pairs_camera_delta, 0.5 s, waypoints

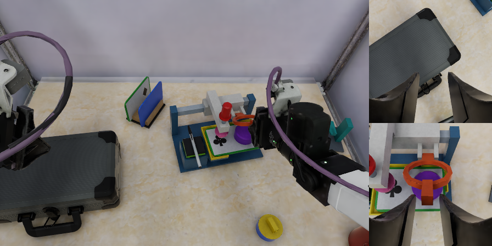R 191 8 667, -21 -46 86, 98 -15 15, 30. L -273 34 468, 30 -16 94, 91 34 -23, 38. Camera 719, 2 -61 -79

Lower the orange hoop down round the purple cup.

R: position x=+0 y=+0 z=+1 rotation rx=+0.5 ry=-0.2 rz=+0.2 grip=-11 | L: position x=+0 y=+0 z=+0 rotation rx=+0.2 ry=-0.3 rz=-0.3 grip=+1
